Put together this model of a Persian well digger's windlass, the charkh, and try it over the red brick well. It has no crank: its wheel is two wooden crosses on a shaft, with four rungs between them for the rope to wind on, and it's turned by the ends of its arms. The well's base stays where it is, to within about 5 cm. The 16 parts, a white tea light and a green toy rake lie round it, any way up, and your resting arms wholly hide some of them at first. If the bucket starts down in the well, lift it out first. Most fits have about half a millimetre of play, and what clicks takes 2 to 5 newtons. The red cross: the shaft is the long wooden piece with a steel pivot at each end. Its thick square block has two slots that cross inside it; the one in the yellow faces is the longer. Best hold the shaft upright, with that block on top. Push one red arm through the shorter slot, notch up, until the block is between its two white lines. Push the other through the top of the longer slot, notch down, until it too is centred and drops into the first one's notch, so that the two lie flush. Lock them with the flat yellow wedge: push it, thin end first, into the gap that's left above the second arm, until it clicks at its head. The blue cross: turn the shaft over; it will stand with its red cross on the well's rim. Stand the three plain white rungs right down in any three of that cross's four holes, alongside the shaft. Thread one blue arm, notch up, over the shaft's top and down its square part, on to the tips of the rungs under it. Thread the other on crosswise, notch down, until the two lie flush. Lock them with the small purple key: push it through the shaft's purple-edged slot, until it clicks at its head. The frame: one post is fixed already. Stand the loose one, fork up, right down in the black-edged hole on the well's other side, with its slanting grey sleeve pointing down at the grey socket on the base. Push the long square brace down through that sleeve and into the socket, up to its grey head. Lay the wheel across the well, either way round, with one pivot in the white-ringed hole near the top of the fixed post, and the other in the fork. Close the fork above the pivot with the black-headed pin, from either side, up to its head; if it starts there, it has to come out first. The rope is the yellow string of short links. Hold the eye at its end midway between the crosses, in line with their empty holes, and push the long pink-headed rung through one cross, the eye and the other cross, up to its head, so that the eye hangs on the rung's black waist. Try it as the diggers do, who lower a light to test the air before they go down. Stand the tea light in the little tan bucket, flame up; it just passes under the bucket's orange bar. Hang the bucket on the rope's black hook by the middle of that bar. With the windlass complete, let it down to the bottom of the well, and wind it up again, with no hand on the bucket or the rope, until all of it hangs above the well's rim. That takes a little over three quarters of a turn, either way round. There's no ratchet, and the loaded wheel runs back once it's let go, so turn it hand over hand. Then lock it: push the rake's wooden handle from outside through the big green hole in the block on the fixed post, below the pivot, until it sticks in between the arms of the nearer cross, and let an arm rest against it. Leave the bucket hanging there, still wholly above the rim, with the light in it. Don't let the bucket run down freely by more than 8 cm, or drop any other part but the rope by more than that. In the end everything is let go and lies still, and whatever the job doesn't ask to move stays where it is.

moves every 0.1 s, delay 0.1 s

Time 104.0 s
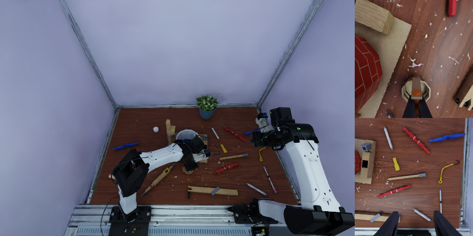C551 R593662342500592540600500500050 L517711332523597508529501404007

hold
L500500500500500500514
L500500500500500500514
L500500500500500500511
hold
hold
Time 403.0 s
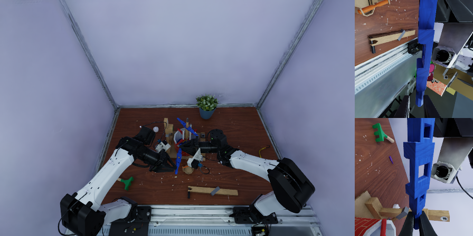C551 R499672341403521511482404523011 L494665311581554478557419511021

L469487518511501508529
L468496517512500516516
L467504514511499521500
R497488502499501499490 L466509513510498525500
R494476505499503499490 L464511515510496526500
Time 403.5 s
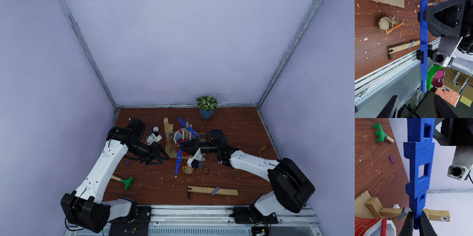C551 R499672341403521511482404523011 L484661319574566487567426502050

R489464512499506497490 L462511519511494527500
R486457516499509496490 L461509521513493527500
R488461520497512494490 L458506523514493527500
R491468522495514492490 L456502525516492526500
R496476525494516491490 L453498528517492526500
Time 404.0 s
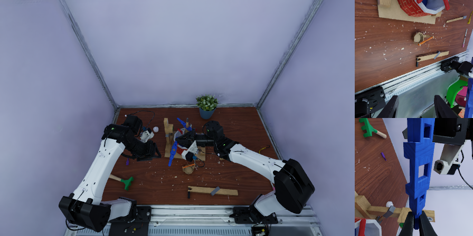C551 R494660346405525517480405525011 L472665325550587502587450498050

R499481527494517489490 L452495529519493525500
R502489529493517488490 L450491531521494525500
R505492530493516487490 L450488531521494524500
R506498522494513490490 L461488525518496519500
R510497522496513490490 L461485525517497518500
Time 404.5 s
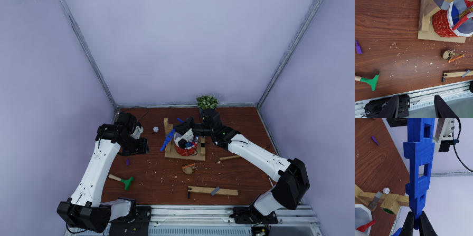C551 R493649356412535531475409532011 L456666334523595520597477498050

R513495524497513489490 L458484526518497519500
R511493522499511492490 L464485523515497516500
R515490524500511491490 L470485520514497513500
R521493527499512489490 L475485516512497511500
R526489532500513487490 L480486513510497508500
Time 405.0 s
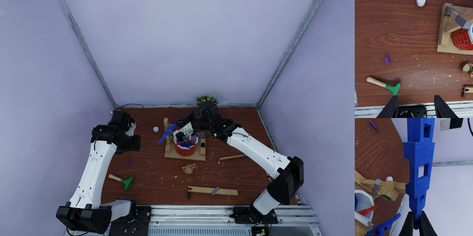C551 R496647363420545540469413538011 L445665340507594533600493499050

R530489533500514486490 L486488509508498506500
R535494529499513485490 L491489507506499504500
R537498528498513484490 L493490507506499503500
R541502525496512484490 L493490506506499502500
R541503523496511484490 L494490506506498502500
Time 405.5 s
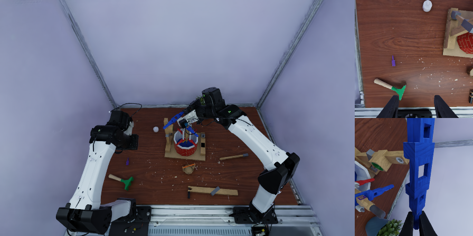C551 R506640376434555551463417542011 L442664341502593536600498499050

R531505514496508488490 L495491505505498501500
R528510510496506489490 L497492504504499501500
R524512508496505490490 L498495503
R524510510496505491490 L499498501
R522508511497505492490
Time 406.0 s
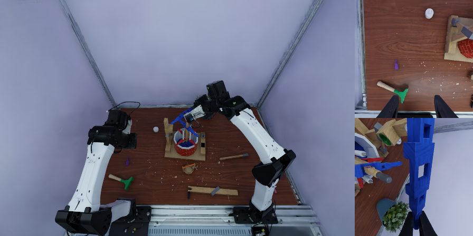C551 R517642381447566553457425550011 L441661342500592540600499500050

R516505507498504494490
R510507504499502496490
R506508503500501497490
R505509504
R505508504
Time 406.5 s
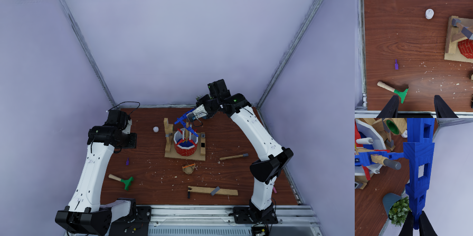C551 R521646383452571552454430554011 L441661342500591540600500501050

R504503505503502499490
R504498505504502500490
R504491505505502501490
R503487504505501502490
R503485503506501502490
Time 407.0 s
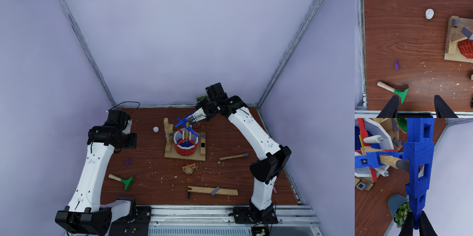C551 R521652383455574549452433556011 L441661342500591540600500501050

R504485502505501502490
R504485502505501502490
R504485502505501502490
R503486501505501501490
R502490501503501501490
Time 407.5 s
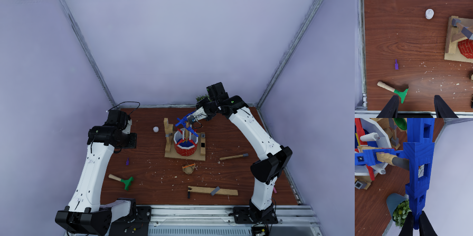C551 R522650384454572552453431555011 L441661342500591540600500500050

R501496501
hold
hold
hold
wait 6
R499502500
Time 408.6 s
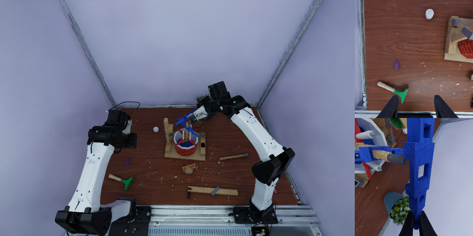C551 R523648384454571554454429553011 L441661342500591540600500500050

R499503500
R499504500
R499503500
R498503500500501499490
R497504499501502499490
R497506499
R498508499
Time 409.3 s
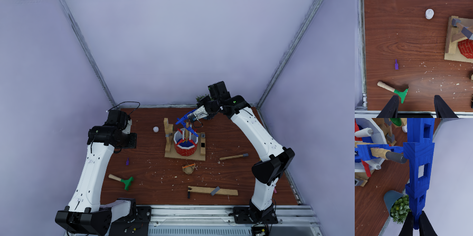C551 R523648384455571555454429554011 L441661342500591540600500500050

R498507497500500500490
R499503496
R499499496
R499496495
R500496493
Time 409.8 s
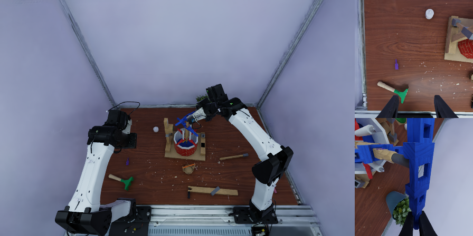C551 R523652385456572554454430555011 L441661342500591540600500500050

R500496493
R500496493
R500497493
R500497494
R500496496
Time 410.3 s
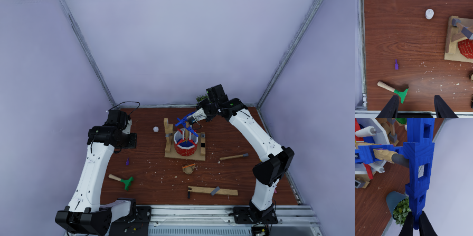C551 R523652384456571554454430555011 L441661342500591540600500500050

R500496498
R500497499
R500497499
R500498499
hold
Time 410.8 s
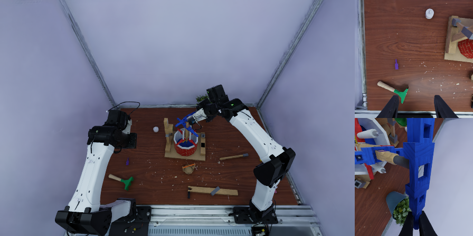C551 R523652384456571555454430554011 L441661342500591540600500500050

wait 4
R499501500
R498501500
R497501500
R497501501501499500490
R498503502
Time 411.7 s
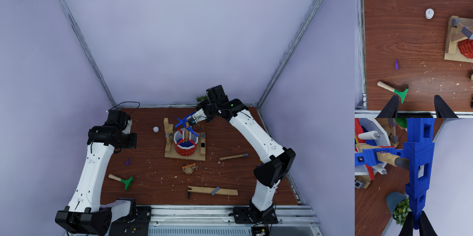C551 R522652383456571554454430554011 L441661342500592540600500500050

R499506502
R499507502
R499506502
R498504502503500501490
R498501503503500502490
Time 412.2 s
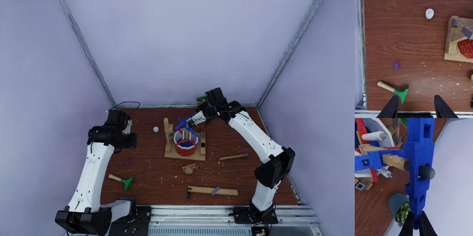C551 R522656383456572553453431555011 L441661342500592540600500500050

R498501502
R499501502502500501490
R500503501
R499501502
hold
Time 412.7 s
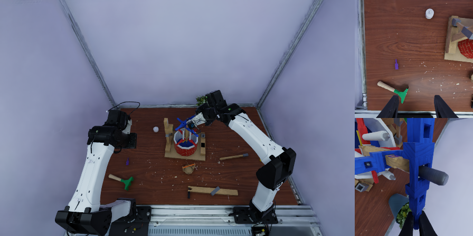C551 R522658383456572554453430555011 L441661342500591540600500500050

R499498502
R499498501
R499498501
R500498501
R500498501
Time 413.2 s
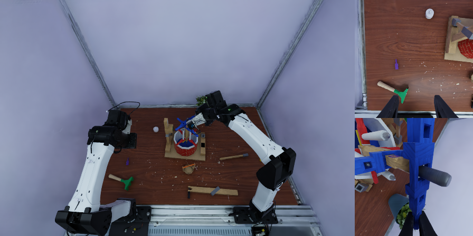C551 R522659383456571555454430554011 L441661342500591540600500500050

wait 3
R500502501
R499505502501500501490
R499510502
R499512502
R499511502
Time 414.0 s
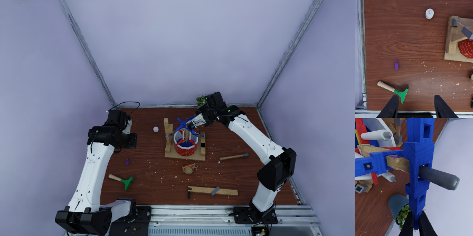C551 R522660383456571555454429554011 L441661342500591540600500500050

R499510502
R499510502
R499510502
R499510502
R499510501
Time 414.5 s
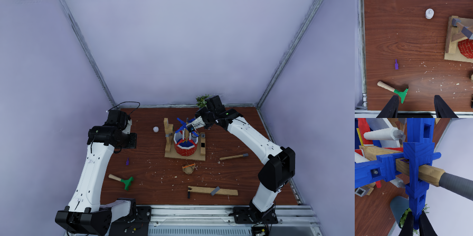C551 R522666383456571555454429554011 L441661342500591540600500500050

R499507501
R499505501
R499504501
R499505501
R500506501
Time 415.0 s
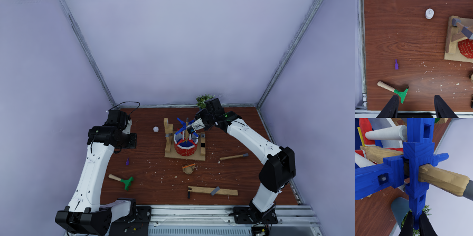C551 R522669383455570555454429553011 L441661342500591540600500500050

R500508500
R500508500
R500506500
R500502500
hold
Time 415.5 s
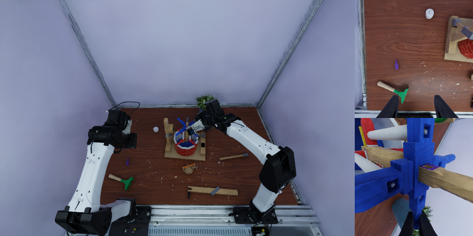C551 R522671383455570556454429553011 L441661342500591540600500500050

hold
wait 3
R500501500499500500514
R500502500499500500510
R500501500499500500508
hold
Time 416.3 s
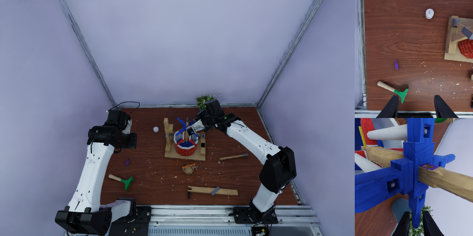C551 R522671383455570556454428553021 L441661342500591540600500500050

hold
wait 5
R504494495 L496504501500500500484
R509487491 L492508502500500501484
R511481487 L488522502501500501491
R513476485 L487536503502501501500
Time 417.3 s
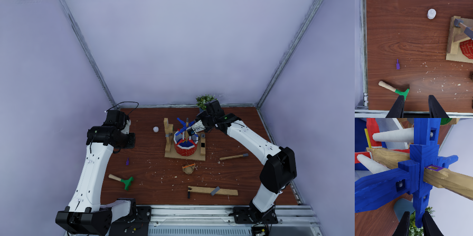C551 R523671381455571554454430554020 L439662342499591540600500502035

R513476487 L488541504503501501500
R512485493501496503529 L489539508507502500500
R511493497500492504529 L489536510510502500500
R510497500500489505515 L487537510512502500500
R506499498500490504500 L492524511510502500500
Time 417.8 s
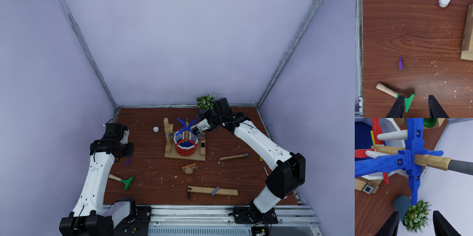C551 R527664379451569554456428553048 L433680340498591541600501504035

R502503498501489505500 L491524510512502500500
R501506499502488507500 L489526509515501501500
R502508502503487508500 L484535503516500501500
R501503502504489507500 L489524506513501501500
R498500503505489508500 L488520509515502501500
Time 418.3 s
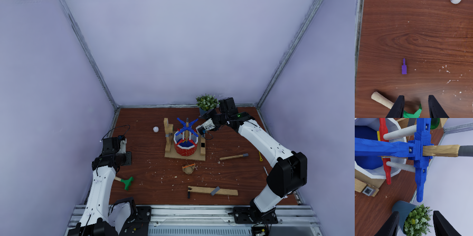C551 R530666380441566547456425550048 L427694337496587550600500507035

R498503503505488509500 L486521508518501502500
R500507504505488510500 L482531501520500502500
R500506503504491508500 L488520504516501502500
R499507503505490509500 L491517511514503502500
R498508504506489509500 L492516515513503502500
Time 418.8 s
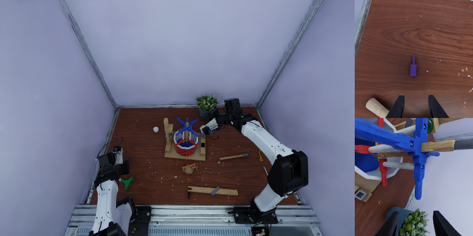C551 R531666381430557543460419543048 L421706335493579561599500511035

R500510504505490509500 L493523511511502501500
R501511505506489511500 L495523511508502500500
R500511504506489512500 L497516514508503501500
R500511503506490510500 L498507515507503502500
R500509503507490511500 L499502511506502502500
